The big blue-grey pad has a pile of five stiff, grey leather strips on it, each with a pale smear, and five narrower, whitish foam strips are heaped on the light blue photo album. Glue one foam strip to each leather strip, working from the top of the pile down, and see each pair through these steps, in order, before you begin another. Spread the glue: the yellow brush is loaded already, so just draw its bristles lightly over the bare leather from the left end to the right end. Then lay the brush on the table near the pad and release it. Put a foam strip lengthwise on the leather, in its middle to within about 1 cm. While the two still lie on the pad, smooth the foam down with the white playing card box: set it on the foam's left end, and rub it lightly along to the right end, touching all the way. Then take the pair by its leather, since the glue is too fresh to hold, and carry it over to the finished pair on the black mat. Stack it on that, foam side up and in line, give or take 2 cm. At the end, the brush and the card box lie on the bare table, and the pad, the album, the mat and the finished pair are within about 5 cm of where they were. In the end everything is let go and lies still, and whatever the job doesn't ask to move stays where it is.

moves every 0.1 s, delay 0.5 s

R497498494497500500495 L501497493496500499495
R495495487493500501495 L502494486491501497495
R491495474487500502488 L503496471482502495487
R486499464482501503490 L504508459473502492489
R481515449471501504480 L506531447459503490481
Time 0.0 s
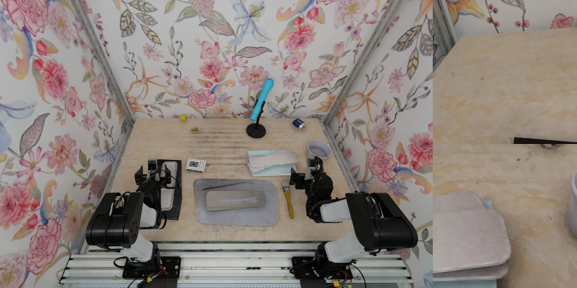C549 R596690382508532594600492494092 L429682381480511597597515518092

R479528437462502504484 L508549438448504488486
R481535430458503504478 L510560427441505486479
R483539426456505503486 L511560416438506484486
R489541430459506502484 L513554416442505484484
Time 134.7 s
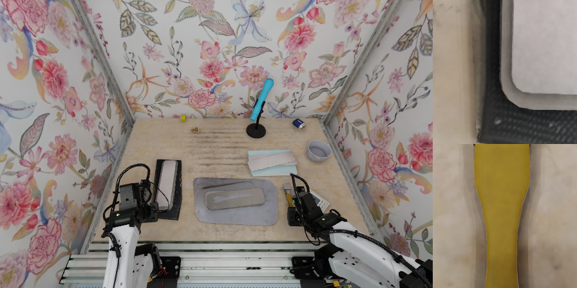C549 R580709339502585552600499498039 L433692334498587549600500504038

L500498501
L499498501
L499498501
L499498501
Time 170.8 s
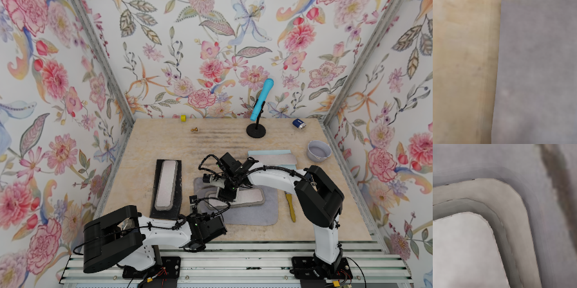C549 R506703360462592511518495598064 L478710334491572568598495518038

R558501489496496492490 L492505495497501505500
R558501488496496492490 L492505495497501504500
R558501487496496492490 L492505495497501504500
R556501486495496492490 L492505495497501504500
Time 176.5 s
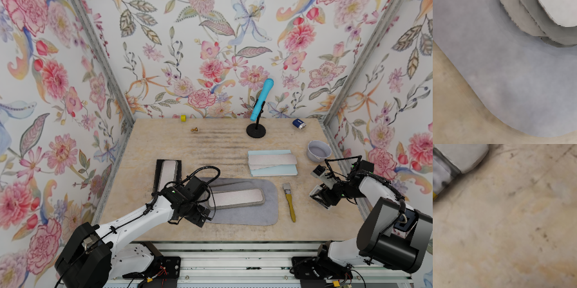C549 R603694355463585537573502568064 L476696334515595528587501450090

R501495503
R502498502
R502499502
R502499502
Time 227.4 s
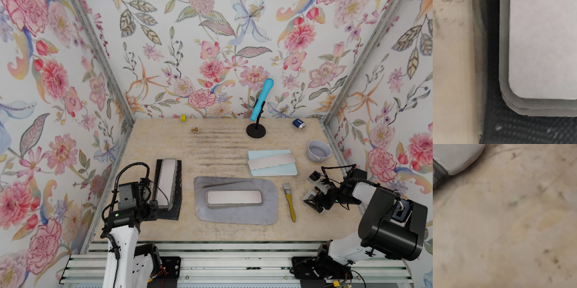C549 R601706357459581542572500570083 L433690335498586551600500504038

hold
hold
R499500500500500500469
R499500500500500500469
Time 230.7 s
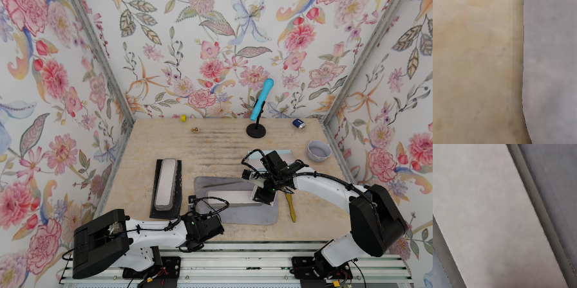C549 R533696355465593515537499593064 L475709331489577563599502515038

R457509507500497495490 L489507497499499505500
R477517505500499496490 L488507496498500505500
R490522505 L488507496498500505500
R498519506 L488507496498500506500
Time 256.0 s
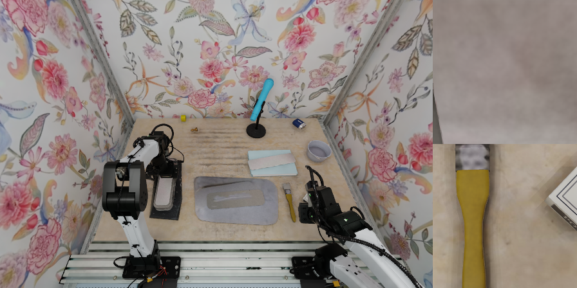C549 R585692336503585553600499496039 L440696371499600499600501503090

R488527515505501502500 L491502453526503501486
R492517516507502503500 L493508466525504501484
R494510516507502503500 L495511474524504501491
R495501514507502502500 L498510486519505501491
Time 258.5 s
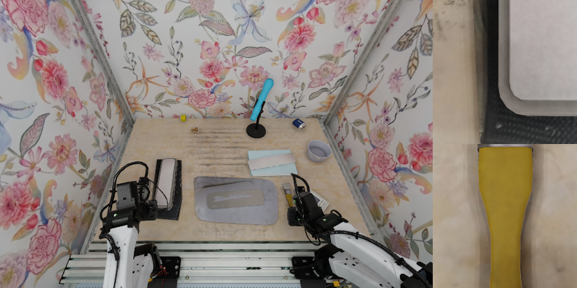C549 R580708339501585553600500499017 L433688335498586551600500503038

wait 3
R500491500499499500500
R500484500
R499468499496498499500
R497455500494497499500
R483451495491496499500
R471457486487495498500
R454475475483495497500
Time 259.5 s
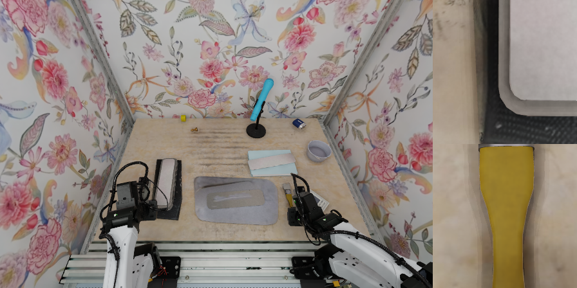C549 R580708338501586552600499499017 L433688335498586551600500504038

R448489470482498496500
R445495471483502495500
R445494475486505496500
R442489481488506497500
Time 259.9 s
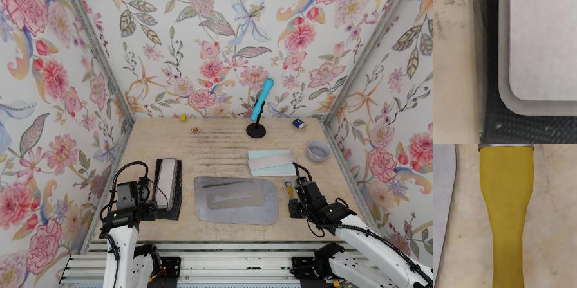C549 R573691341497586550600501505017 L433688335498586551600500504038

R441488482489505498500
R440490481487504498500
R439491479486503498500
R440492478485502497500
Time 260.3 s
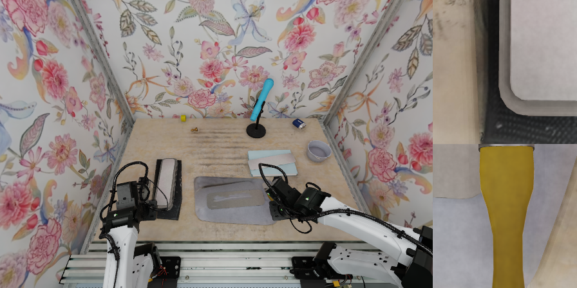C549 R552689333497595532599498515017 L433688335498586551600500504038

R440493477485501496500
R447495478486500495500
R453497480486499494500
R468504483487499494500
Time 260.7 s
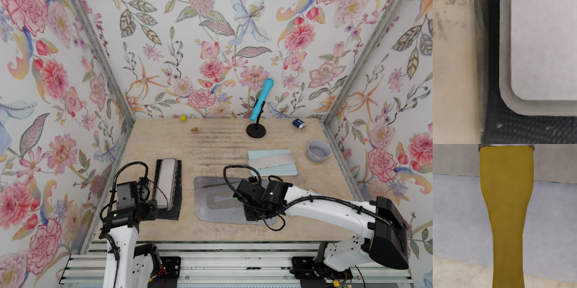C549 R528685330497597523599500515017 L433688335498586551600500504038

R477509486488500493500
R491512489490500493500
R496511491492500494500
R502507492495500495500
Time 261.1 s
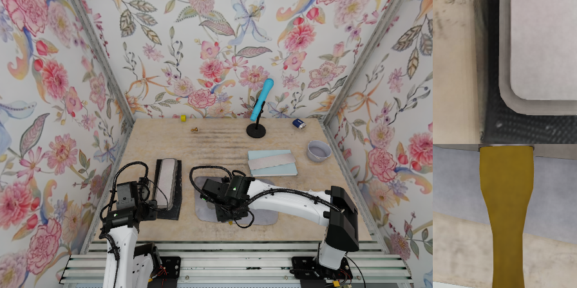C549 R505683326496599512598502518017 L433688334498586551600500504038

R504502493496500496500
R504500495497500496500
R504501495498500496500
R505502495498500496500
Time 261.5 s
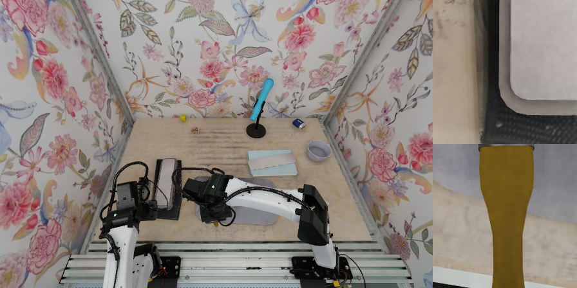C549 R496686324498600503598502518017 L433688334498586551600500504038

R506503495498500496500
R505502496498500497500
R503501498
hold
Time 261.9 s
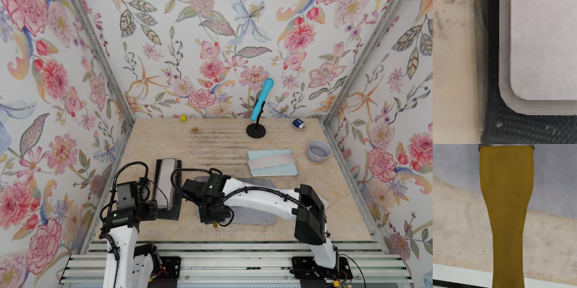C549 R496686324498600502598502518017 L433688334498586551600500504038

hold
hold
hold
R500507500
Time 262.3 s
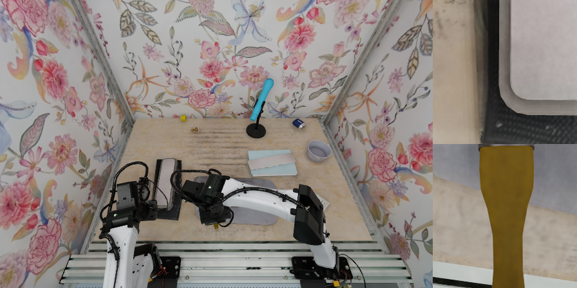C549 R497687323501600501598499519017 L433688334498586551600500504038

R500514500
R500519500
R500521500
R498515501
R498511501
R505509502
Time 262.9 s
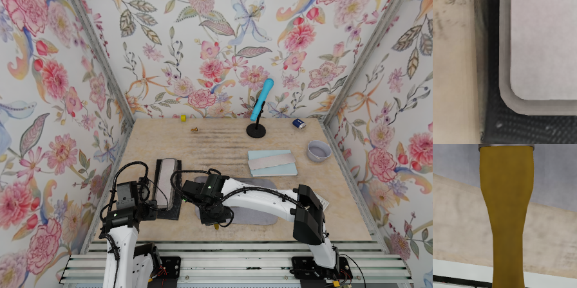C549 R497688322501600500598499518017 L433688335498586551600500504038

R512508503
R522508503
R529502503
R535498506
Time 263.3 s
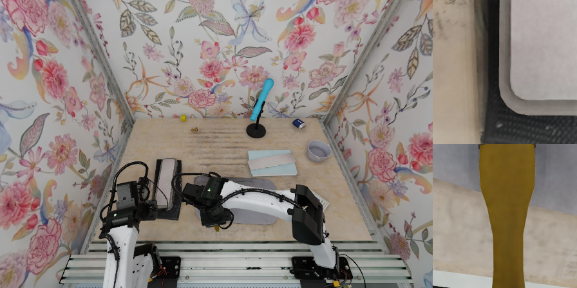C549 R498691322502600500598498518017 L433688335498586551600500504038

R536496508
R534496508502499504500
R533496507502498504500
R532496507502498504500
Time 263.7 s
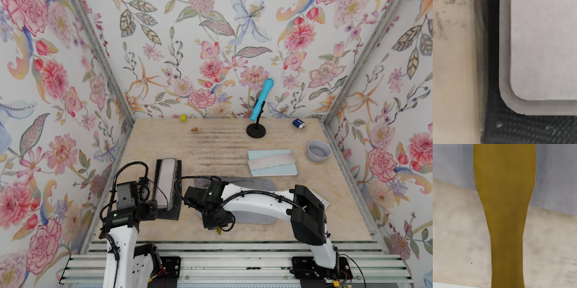C549 R502696321504600499598497519017 L433688335498586551600500504038

R532497508502498504500
R533498507502498504500
R534499507503497504500
R534499506503497504500
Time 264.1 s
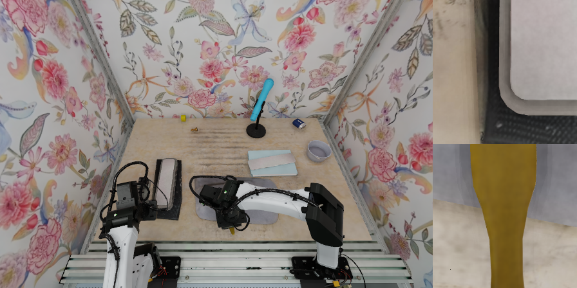C549 R515696322505600498598495517017 L433688335498586551600500504038

R534499506503497504500
R533500507502497504500
R534501507502497503500
R534502506502497503500
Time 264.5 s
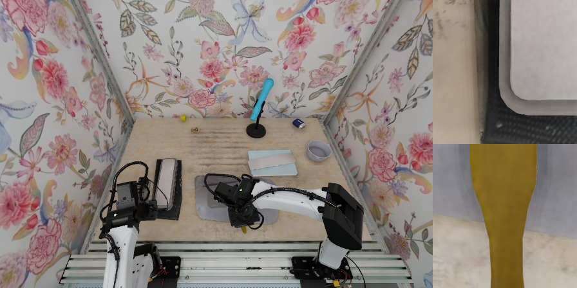C549 R526697323505600498599496516017 L433688335498586551600500504038

R534502505502496503500
R535502504502496503500
R535502505502496503500
R529492504506496503500
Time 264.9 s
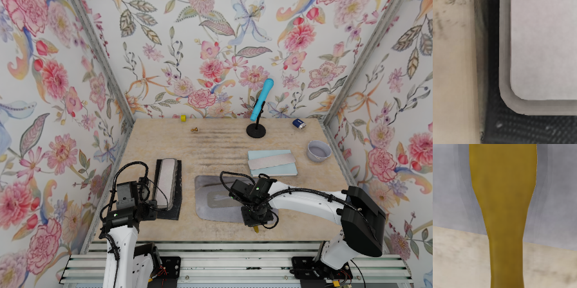C549 R538697324503600498599497516017 L433688335498586551600500504038

R523481503510496504500
R524471508517498504500
R531468513520501503500
R549486523518508499500
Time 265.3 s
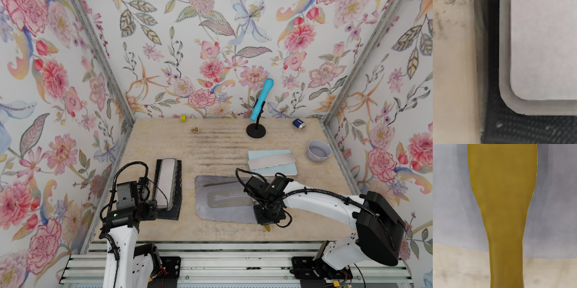C549 R549698325503600498599498515017 L433688335498586551600500504038

R563504530513513497500
R563523530509513496500
R551530528509510497500
R529533523510502499500
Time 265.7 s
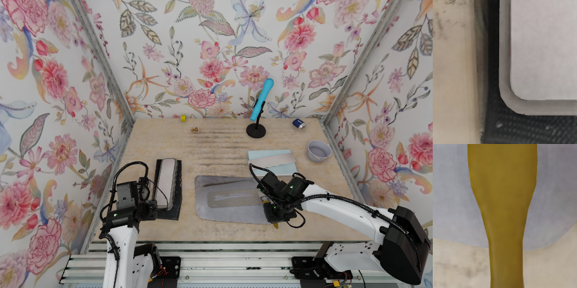C549 R555690328496599511599503515017 L433688335498586551600500504038

R515534521510497500500
R505527518509495501500
R500521516508496501500
R498510515508497502500
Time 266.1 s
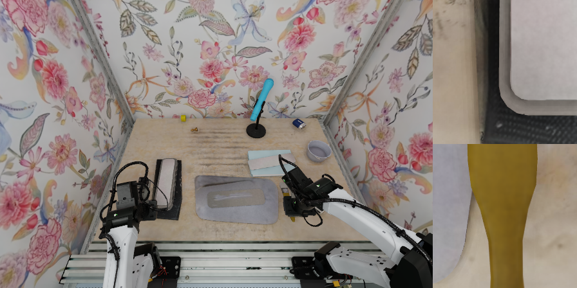C549 R576694334503599517600498494017 L433688335498586551600500504038

R498504512507498502500
R499502509506498501500
R500502506504498501500
R500502504503499500500
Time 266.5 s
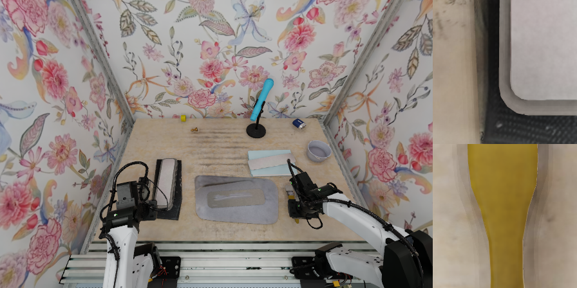C549 R580704336503598519600498495017 L433688335498586551600500504038

R501502502503499500500
R501502502
hold
R500498503
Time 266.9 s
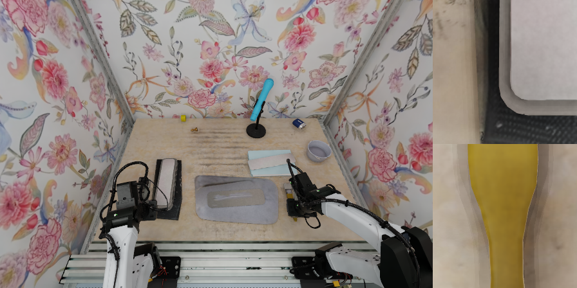C549 R579705338502597523600499495017 L433688335498586551600500504038

R500497503
R500498501
hold
hold
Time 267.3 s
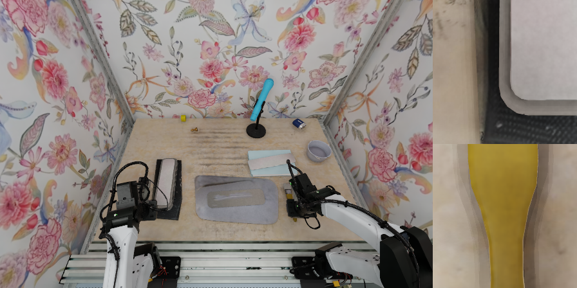C549 R579706338502597523600499496017 L433688335498586551600500504038

hold
hold
R500504499
R500507499
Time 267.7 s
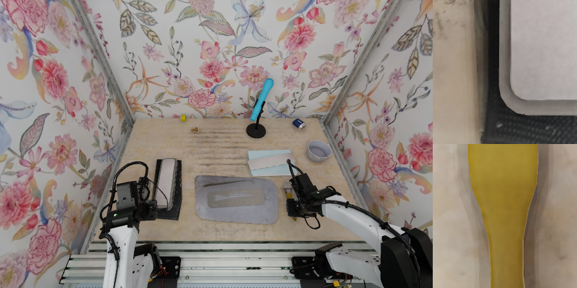C549 R579705339501597525600499497017 L433688335498586551600500504038

R500509500
R500510500
R500507501
R499505501
R499503501499500500522
R499503501499500500522
R500503500499500500514
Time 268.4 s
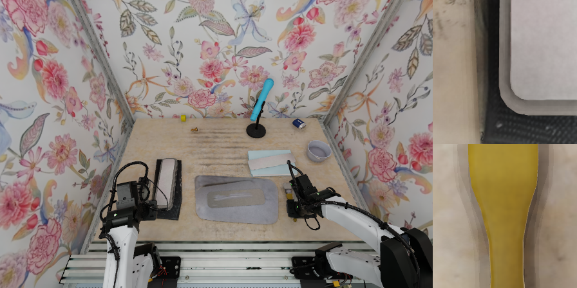C549 R579707338502597526600499496017 L433688335498586551600500504038

R500502499
R500502499
R500502499
hold
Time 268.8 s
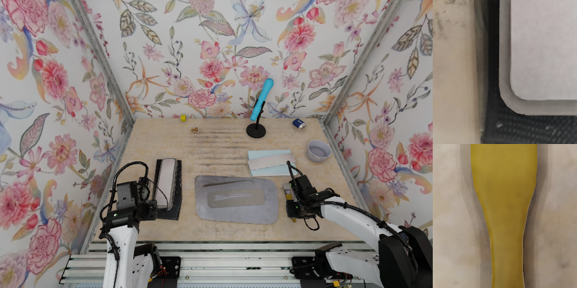C549 R579708339502597526600499496037 L433688335498586551600500504038

hold
R500493499
R500485499
R499470503
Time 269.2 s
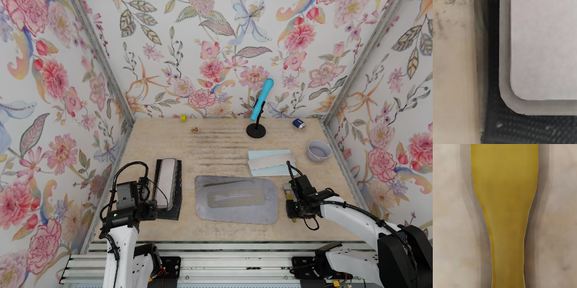C549 R579708339502597526600499496038 L433688335498586551600500504038

R497456510
R495455522501487501505
R494464527499474500505
R493480534496460498510
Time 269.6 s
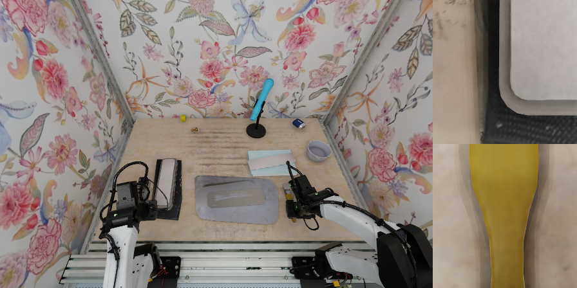C549 R580708338502597524600498496038 L433688335498586551600500504038

R488490542495450498507
R484494549497444499510
R481493554499442500507
R480492554500440501511
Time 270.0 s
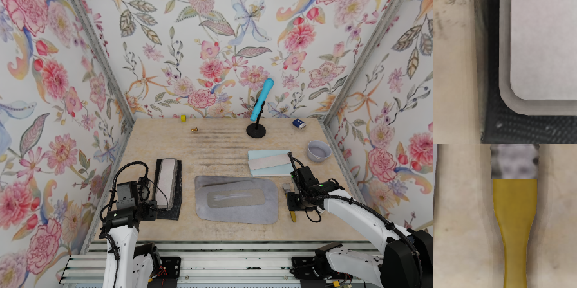C549 R579695346500596528600499503042 L433688335498586551600500504038

R480492554500440501507
R482493552499440501510
R482495549497441501507
R483496544496442501510
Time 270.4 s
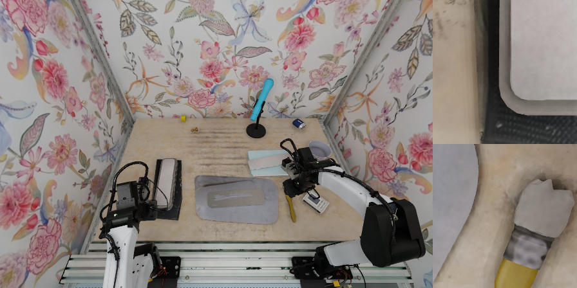C549 R576695362492598520588497547055 L433688335498586551600500504038

R484497539495443501507
R487497527493449501507
R489498518492456501500
R493499504491466501500
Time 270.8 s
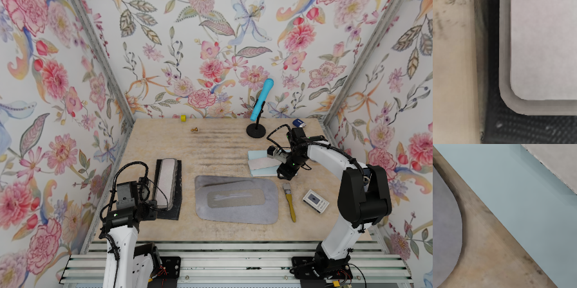C549 R571693384484598514550495587067 L433688335498586551600500504038

R495500495490474501500
R496500486490484502500
R497500483491490502500
R497501482492495503500
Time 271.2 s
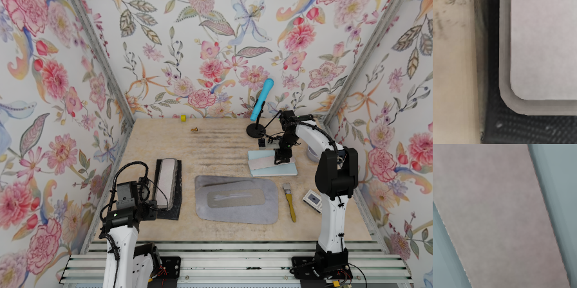C549 R567693403482598507502493600077 L433688335498586551600500504038

R497500486493497503500
R496500488494498503500
R496500489494499503500
R497500492496499503500
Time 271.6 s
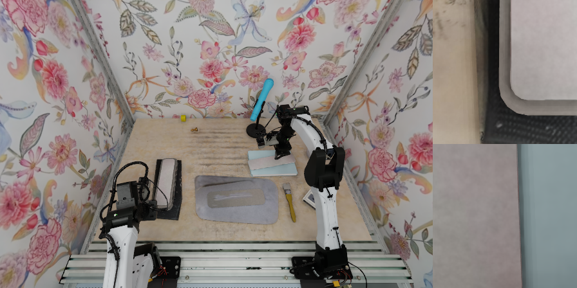C549 R567693405482598501483496598077 L433688335498586551600500504038

R498501495497500502500
R499502498
hold
hold
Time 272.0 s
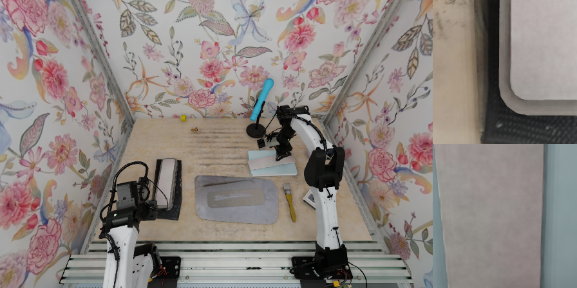C549 R566693402481598497481500598077 L433688335498586551600500504038

hold
hold
hold
hold
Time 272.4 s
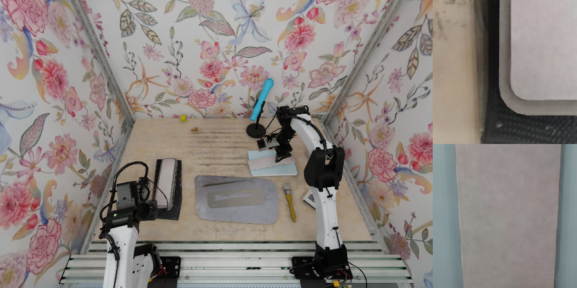C549 R565693401480598494480502598077 L433688335498586551600500504038

R500505501
R500512501
R500523502501499500500
R500530502
R500526504503499500500
R499519506504499500500
R499509507505499500500
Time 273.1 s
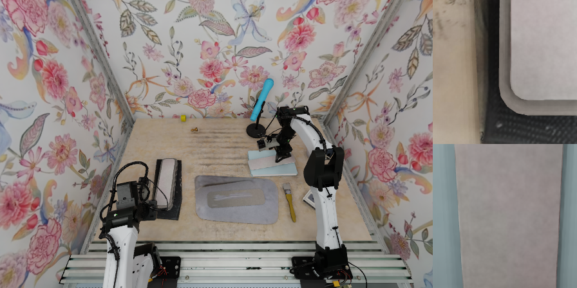C549 R566694401480598493480502598077 L433688335498586551600500504038

R499502507505500500500
R500500505504500500500
R500498503
R500498502
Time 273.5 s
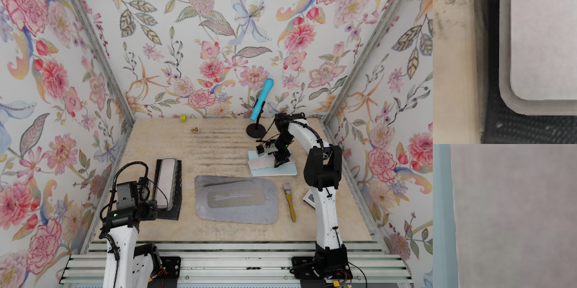C549 R566703400480598491480505598077 L433688335498586551600500504038

hold
R500498500
R500498500
R500498500
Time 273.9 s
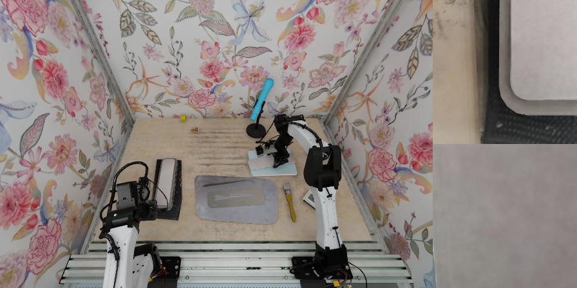C549 R566704401480598493480503598077 L433688335498586551600500504038

R500498500
R500498500
R501498500
R500498500
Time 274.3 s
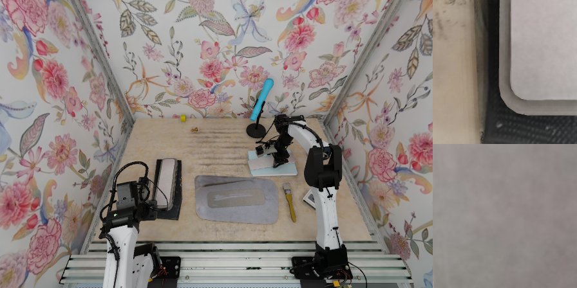C549 R566705401479598494480502598077 L433688335498586551600500504038

R500498500
R500498500
R501498500
R501498500
R501498500
R500498500
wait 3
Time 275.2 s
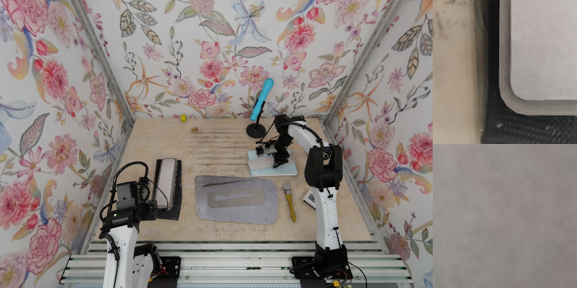C549 R566705401480598494480501598077 L433688335498586551600500504038

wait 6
R500500500499500500475
R500499500499500500475
R500499500500500500486
hold
hold
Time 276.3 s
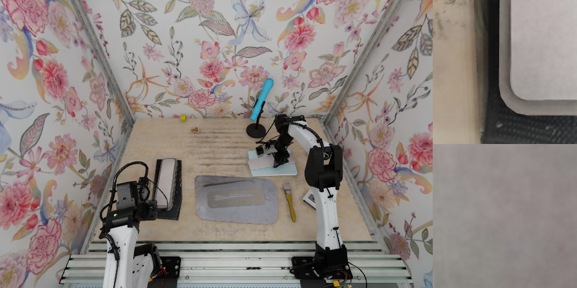C549 R566704401480598495480501598077 L433688335498586551600500504038

hold
R500501501500500500506
hold
hold
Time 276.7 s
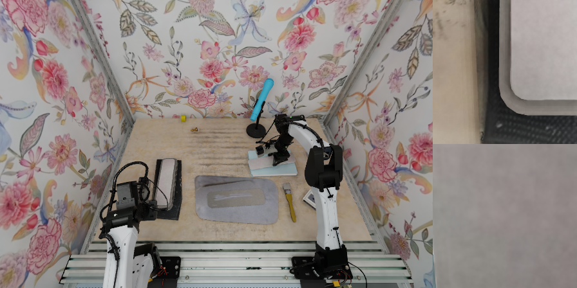C549 R566704401480598494480501598057 L433688335498586551600500504038

hold
R499493501
R499485501
R495471496
R492463489
R478467470497502500500
R464472456497503500500
R450481443497505500500
R443490444500506500500
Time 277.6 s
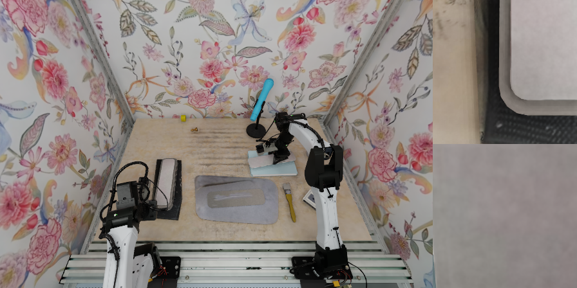C549 R566699403480598497480499598057 L433688335498586551600500504038

R442502448501508501500
R444509452502510501500
R445512456502512501500
R445513457503512501500
